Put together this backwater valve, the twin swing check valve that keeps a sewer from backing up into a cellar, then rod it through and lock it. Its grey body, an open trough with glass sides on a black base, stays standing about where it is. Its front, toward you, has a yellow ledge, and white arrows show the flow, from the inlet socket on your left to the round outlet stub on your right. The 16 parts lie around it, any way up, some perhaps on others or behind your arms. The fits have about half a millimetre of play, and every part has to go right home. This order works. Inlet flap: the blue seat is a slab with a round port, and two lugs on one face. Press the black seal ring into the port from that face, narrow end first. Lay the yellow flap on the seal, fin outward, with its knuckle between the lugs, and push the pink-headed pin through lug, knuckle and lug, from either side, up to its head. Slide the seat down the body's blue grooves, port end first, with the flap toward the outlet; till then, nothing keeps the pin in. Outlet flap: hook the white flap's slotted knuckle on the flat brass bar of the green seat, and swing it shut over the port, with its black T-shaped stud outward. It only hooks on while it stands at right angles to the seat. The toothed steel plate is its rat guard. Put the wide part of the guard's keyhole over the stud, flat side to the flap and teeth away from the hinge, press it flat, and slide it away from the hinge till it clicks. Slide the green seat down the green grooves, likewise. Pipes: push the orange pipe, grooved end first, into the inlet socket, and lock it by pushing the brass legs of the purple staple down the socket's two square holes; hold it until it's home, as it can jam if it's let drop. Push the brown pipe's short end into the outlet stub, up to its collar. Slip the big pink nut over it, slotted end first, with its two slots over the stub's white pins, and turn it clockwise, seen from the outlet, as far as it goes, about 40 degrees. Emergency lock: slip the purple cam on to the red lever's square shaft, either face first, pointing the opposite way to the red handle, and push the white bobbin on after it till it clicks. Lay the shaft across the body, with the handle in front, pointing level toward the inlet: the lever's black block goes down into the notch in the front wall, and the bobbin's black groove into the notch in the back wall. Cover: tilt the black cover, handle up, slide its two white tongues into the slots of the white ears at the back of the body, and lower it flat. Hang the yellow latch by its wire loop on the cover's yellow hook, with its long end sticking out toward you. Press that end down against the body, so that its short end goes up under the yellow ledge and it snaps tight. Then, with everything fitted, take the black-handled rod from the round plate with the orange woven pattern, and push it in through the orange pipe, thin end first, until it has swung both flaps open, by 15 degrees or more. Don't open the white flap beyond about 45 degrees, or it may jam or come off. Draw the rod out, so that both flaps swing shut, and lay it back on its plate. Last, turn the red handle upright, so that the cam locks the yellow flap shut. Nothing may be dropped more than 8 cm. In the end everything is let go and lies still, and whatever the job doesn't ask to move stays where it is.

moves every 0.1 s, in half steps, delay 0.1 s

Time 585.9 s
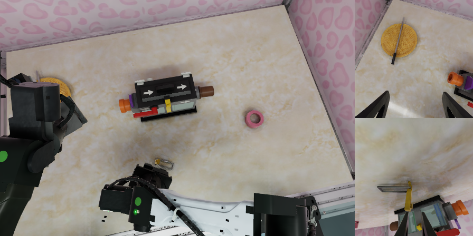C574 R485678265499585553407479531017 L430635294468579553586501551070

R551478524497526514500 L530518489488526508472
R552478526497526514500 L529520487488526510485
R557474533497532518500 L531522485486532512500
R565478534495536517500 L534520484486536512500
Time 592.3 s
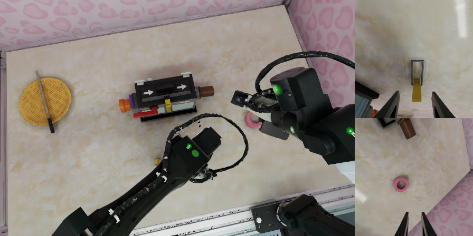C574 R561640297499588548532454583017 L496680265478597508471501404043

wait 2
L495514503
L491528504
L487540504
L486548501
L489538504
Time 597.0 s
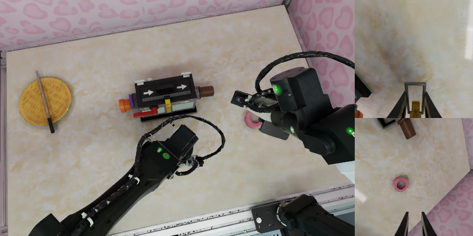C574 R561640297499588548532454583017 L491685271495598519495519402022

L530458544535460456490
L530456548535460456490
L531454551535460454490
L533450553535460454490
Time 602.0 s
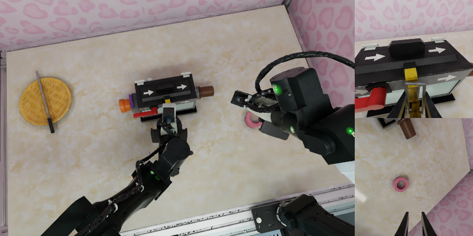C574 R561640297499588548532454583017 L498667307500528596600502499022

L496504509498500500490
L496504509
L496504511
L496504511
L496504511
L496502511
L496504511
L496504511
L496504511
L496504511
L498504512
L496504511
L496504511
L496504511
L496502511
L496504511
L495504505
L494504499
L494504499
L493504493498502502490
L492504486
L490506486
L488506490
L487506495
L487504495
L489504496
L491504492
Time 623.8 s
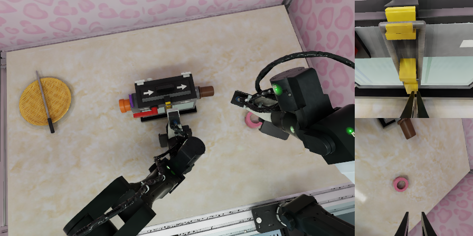C574 R561640297499588548532454583016 L499684307483533593599504517003

L501474451
L504456436
L508440434507498495500
L505438440507496493500
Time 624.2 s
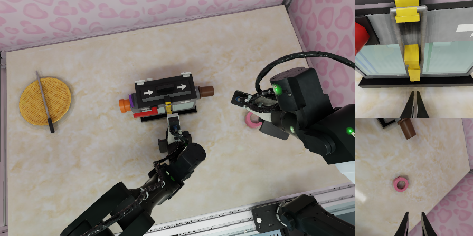C574 R561640297499588548532454583016 L500683301485535592599505514003

L491460460505492497500
L480480474502492498500
L479492482502492500500
L483492485502494500500
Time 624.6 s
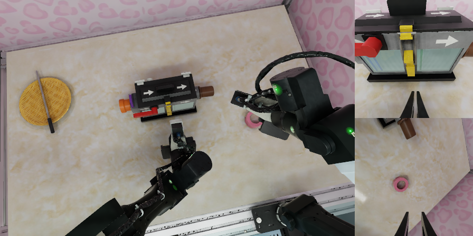C574 R561640297499588548532454583016 L501678297485534593599503514003

L484488487504494499500
L486488487504494499500
L490486490504496499500
L497486495
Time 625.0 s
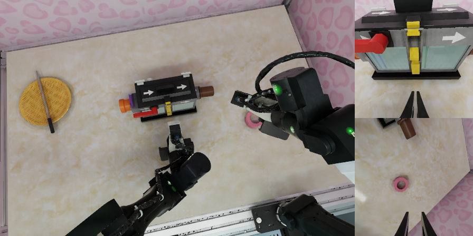C574 R561640297499588548532454583016 L500678296483534593599504516003

L498490498
hold
hold
hold
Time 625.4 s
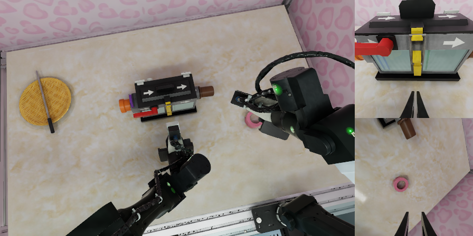C574 R561640297499588548532454583016 L499677295483533593598503517003

hold
hold
R502524502490496490540
R503546507479494480540
R504566509471494470540
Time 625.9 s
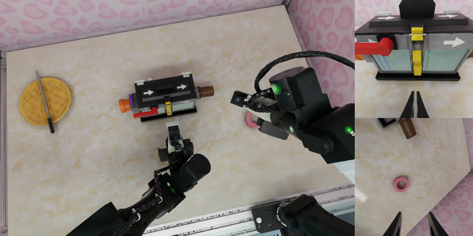C574 R561642297500589546531456584045 L499677295483533593598503517003

R510570510470494466520
R515562509472494466510
R515556509472492464500
R515556509470492464500
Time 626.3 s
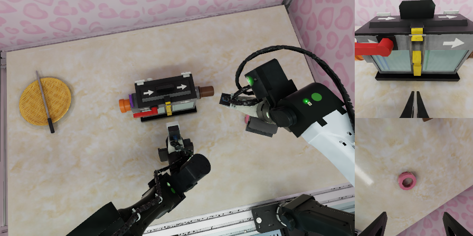C574 R561655299513594530523467592075 L499677295483532593598503517003

R515560507468490462500
R518562503467490461500
R518558499468490462500
R519536495477492471500
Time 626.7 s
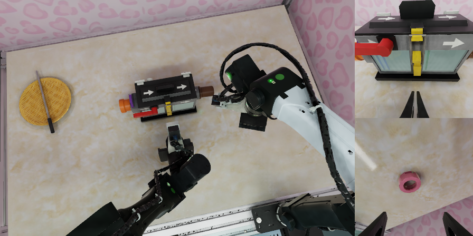C574 R562666302528595516516479596075 L499677295483532593598503517003

R518528493478492474500
R518522493478492474500
R515524495478492474500
R516526489478492476500
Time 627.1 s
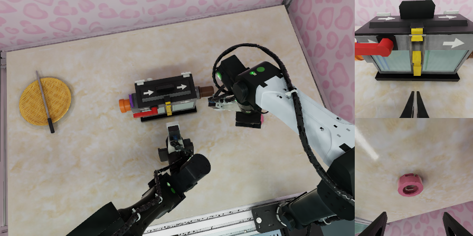C574 R563672304537593508513486598075 L499677295483532593598503517003

R517518487480492478500
R517510487481494480500
R516510489483494481500
R517510485481494480500
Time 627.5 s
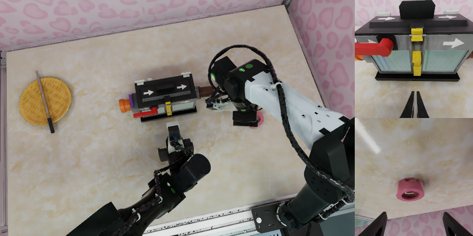C574 R563676305542591504511491599075 L499677295483532593598503517003

R517512485481494480500
R515508485481494480500
R515502483485494483500
R516496481486494485500
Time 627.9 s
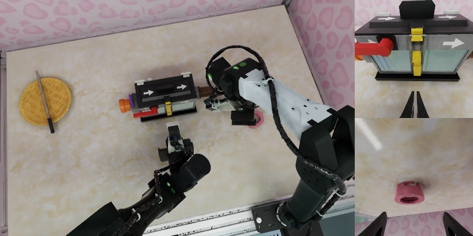C574 R564679306546589500510495599075 L499677295483532593598503517003

R514492480488494488500
R514492480488494488500
R514494480488494488500
R512496482490496490500
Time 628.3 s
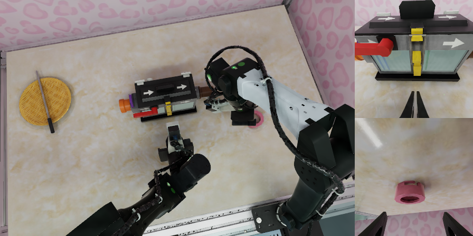C574 R564679305548588499509496599075 L499677295483532593598503517003

R510498488491496492500
R508498491495498495500
R503498496
hold
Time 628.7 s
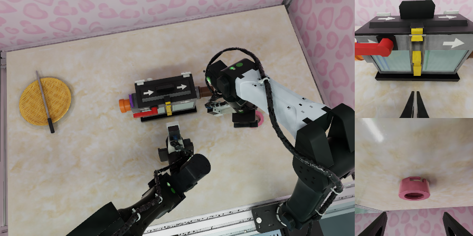C574 R566678303551586497508500600075 L499677295483532593598503517003

hold
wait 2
R508514501
R516524501
R522536500
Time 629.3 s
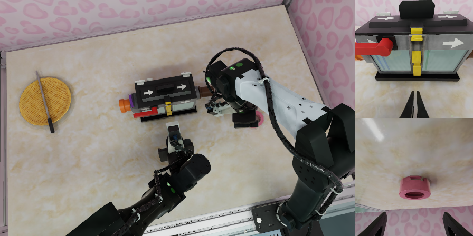C574 R566678303551586497507500600075 L499677295483532593598502517003

R525542498
R522532504
R519530508503502505500
R517528507
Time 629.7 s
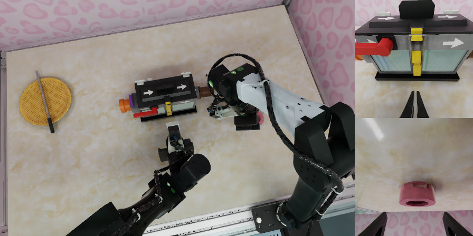C574 R568683302552586496506501600075 L499677295483532593598502517003

R518528503
R516526501
R516526503
R516526501
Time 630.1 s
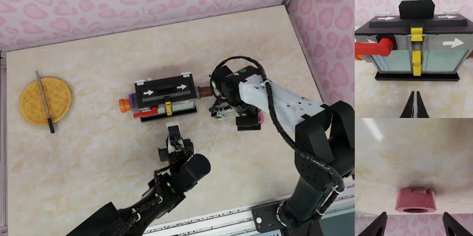C574 R570685303551586496506501600075 L499677295483532593598502517003

R516524501
R514520501
R512516502
R510512502
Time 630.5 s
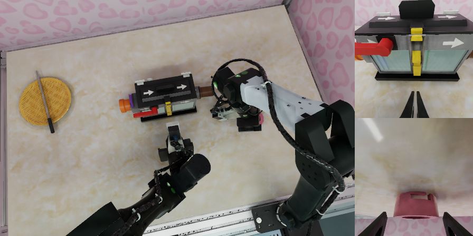C574 R571687303550586497506501600075 L499677295483532593598502517003

R510512502
R510510500
R511510498
R508508499
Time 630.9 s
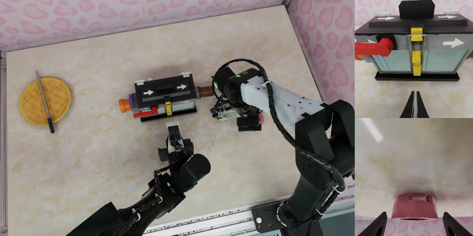C574 R571688303550586497506500600075 L499677295483532593598502517003

R504506501
hold
hold
hold
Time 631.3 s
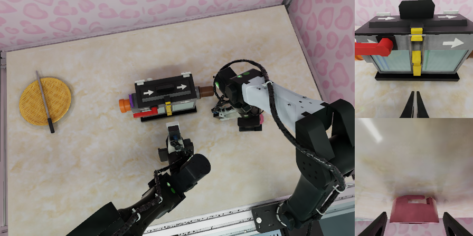C574 R572689303550587497507500600075 L499677295483532593598502517003

hold
R500500498500500500471
R500500498500500500471
R500498498500500500484
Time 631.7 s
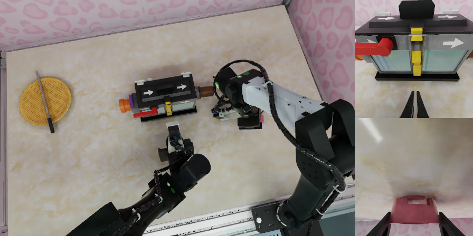C574 R572689303550587497507500600059 L499677295483532593598502517003

R500498500500500500490
R500498500500500500490
R500498500500500500490
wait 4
R500482500
R500464498
R496438497501498506490
R492414499505494515490
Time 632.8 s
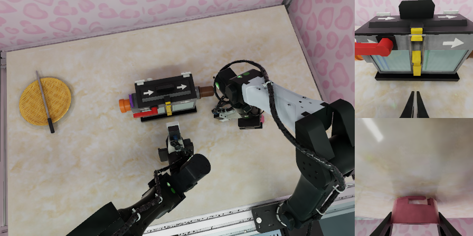C574 R572688302551586495507501600056 L499677295483532593598502517003

R482398499511490530490
R475398493511486541490
R470410488510484547490
R467422482507480550490
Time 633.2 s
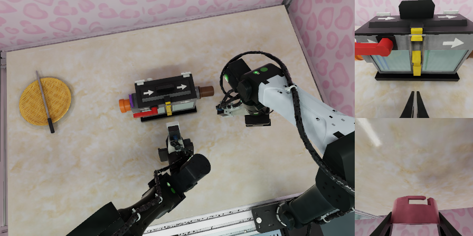C574 R571675302540591503502496600056 L499677295483532593598502517003

R463432479505478552490
R459434478504478554490
R457436482506478554490
R454438483508476554490
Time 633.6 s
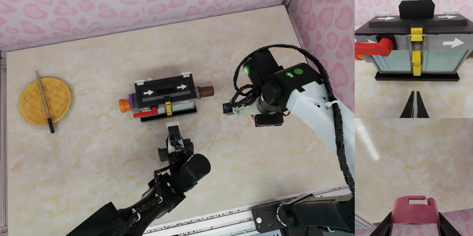C574 R569664301519598510495491599056 L499677295483532593598502517003

R453444489510476555490
R450448495510476557490
R449458501512476557490
R446464508513474559490
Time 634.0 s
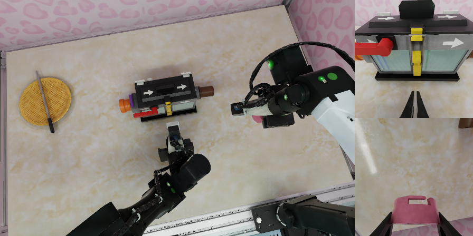C574 R566657299496599513490486599056 L499677295483532593598502517003

R442472518515474560490
R435476531519474563490
R430490546521474563490
R429500556523474563490
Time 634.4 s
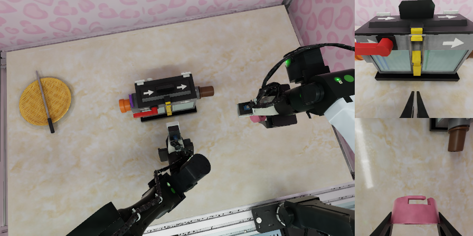C574 R562657299476596513485483597056 L499677295483532593598502517003

R427518566523474563490
R427530574523476563490
R440514562523480551490
R441510564525480551490
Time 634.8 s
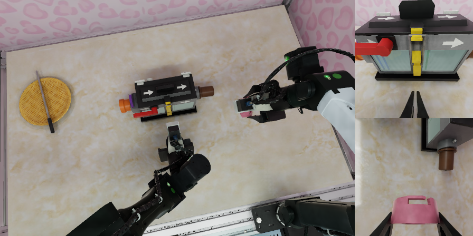C574 R555665306451586513482476595056 L499677295483532593598502517003

R440508570527480554490
R449504558522484547490
R449512558521484549490
R446506559523482551490
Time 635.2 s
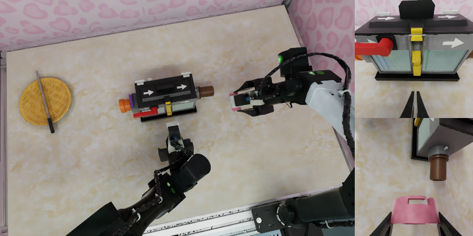C574 R550672313437576513480468593056 L499677295483532593598502517003

R451500554522484547490
R456500551520484544490
R458486551523486543490
R460482552523488543490
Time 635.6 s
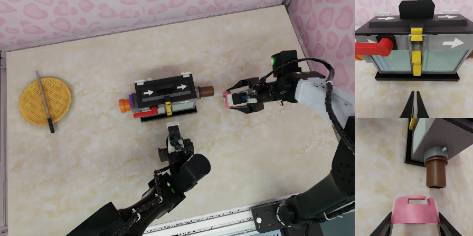C574 R546680318426566511480463591056 L499677295483532593598502517003

R463478548521488539490
R470468541520490534490
R473464538518492532490
R475466534517492530490
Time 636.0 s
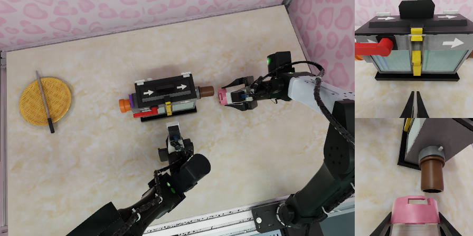C574 R543683322419558511482458589056 L499677295483532593598502517003

R476470532515492527490
R476474530513492527490
R476474528513492527490
R476472528513492527490
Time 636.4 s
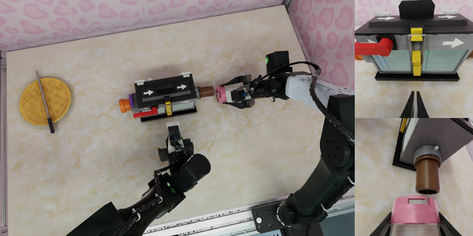C574 R542685325416553511482455588056 L499677295483532593598502517003

R479468525512492525490
R482464521512494523490
R485462517510494520490
R485462515509496518490
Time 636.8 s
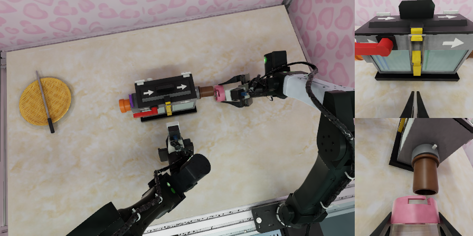C574 R541686326414551510483453587056 L499677295483532593598502517003

R485464514509496518490
R485466514509496518490
R488468512507496516490
R490474508504496513490
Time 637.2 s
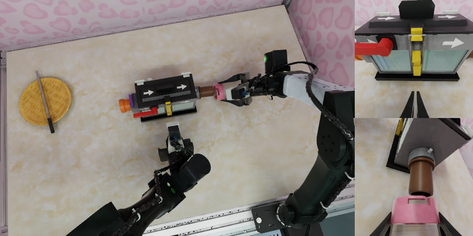C574 R540684327413547511484450585056 L499677295483532593598502517003

R493484503501498508490
R496494497
R499502496
R501504496
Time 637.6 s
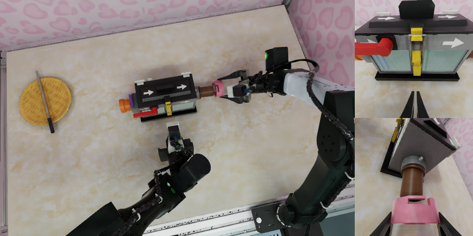C574 R539680329410543511485447584056 L499677295483532593598502517003

R501506496
R501506496
R501506496
R501506496
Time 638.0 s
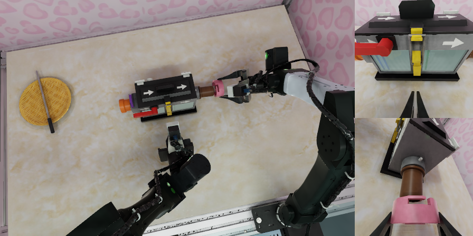C574 R539680329410543511485448584056 L499677295483532593598502517003

R501506496
R501506496
R501506496
R500504498
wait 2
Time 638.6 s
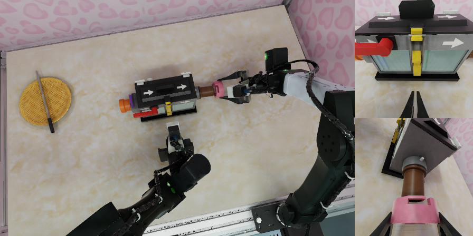C574 R539681328410543510485449585056 L499677295483532593598502517003

hold
R494502499
R488504498
R484504497
R482502499
R478500500
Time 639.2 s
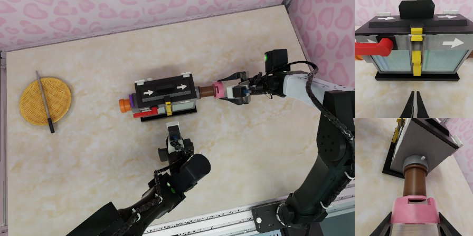C574 R538682327410543511486450585056 L499677295483532593598502517003

R477500502
R479498502
R481498503
R481500503505502497490
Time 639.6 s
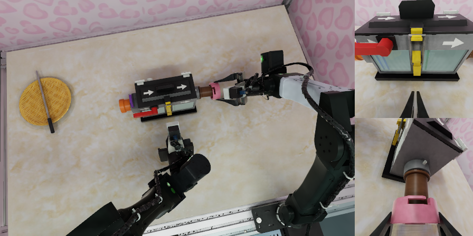C574 R536682327410542510486450586056 L499677295483532593598502517003

R481498503505502497490
R485496505507502497490
R489494506507502495490
R493492507507502495490
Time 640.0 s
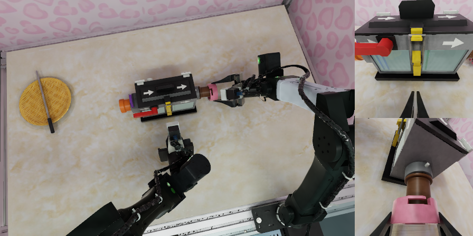C574 R534683326410542510487451586056 L499677295483532593598502517003

R495492507505502495490
R495492505505500495490
R495492505507500495490
R495492505507500495490
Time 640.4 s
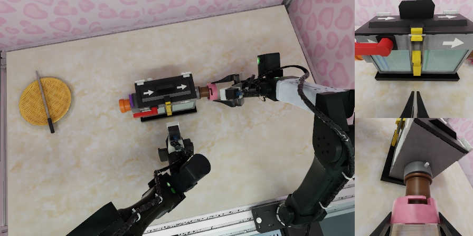C574 R534683326410542511487451586056 L499677295483532593598502517003

R495492503505500497490
R497492504
R500494502
R502494502
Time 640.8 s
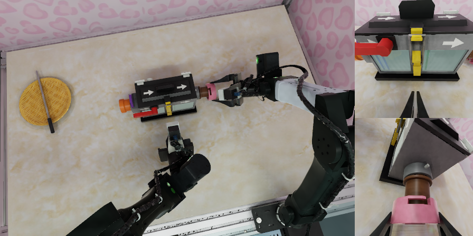C574 R533683327411543511486450585056 L499677295483532593598502517003

R502494502
R502494502
R502494502
R502494502
R500494502
R500494502
R500494502
R500496502
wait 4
R502496502
R506496503500502500490
R504496501
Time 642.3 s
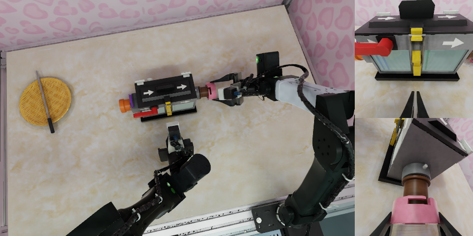C574 R533683327411544511486449585056 L499677295483532593598502517003

hold
hold
hold
R502504498
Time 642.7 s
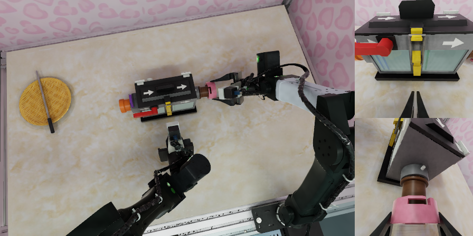C574 R533682327411543512486449585056 L499677295483532593598502517003

R502504498
R502504498
R502504498
R502504498
R502504498
R502504498
hold
R500504498
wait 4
R494500499502498500490
R489500496502496500490
R487500495
R487500495
R482500497502494500490
R479502494502494500490
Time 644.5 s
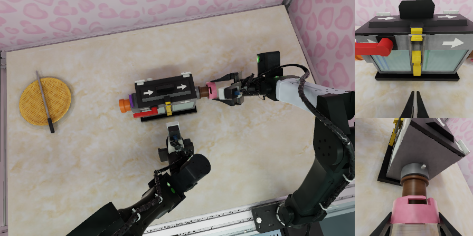C574 R533682327411543512487449585056 L499677295483532593598503517003

R477502494500492500490
R480502496500494500490
R486502499
R490502500
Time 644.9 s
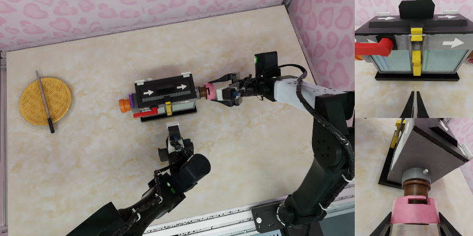C574 R531682326410543511485449585056 L499677295483532593598503517003

R490502500
R490502500
R490502500
R490502500
R492502501
R496506499
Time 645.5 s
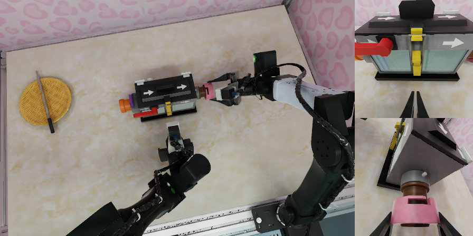C574 R530681327410543510484448584056 L499677295483532593598503517003

R500508498
R502508498
R502504500
R500502500
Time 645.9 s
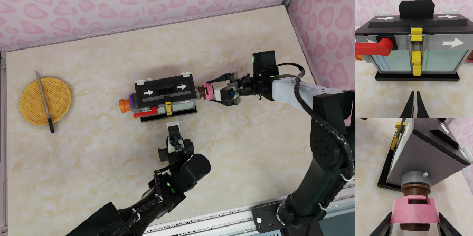C574 R530682326410543509484449584056 L499677295483532593598503517003

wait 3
R496500499
R492498499500502500490
R488496498500504498490
R484496497
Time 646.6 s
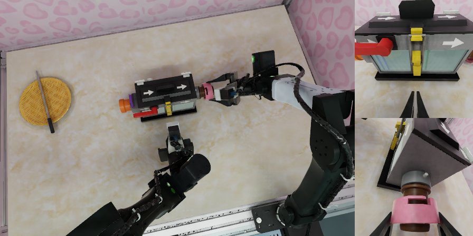C574 R529682327410543509484448584056 L499677295483532593598503517003

R485496495500508498490
R486494497501508496490
R494494499501508496490
R496494499499508494490
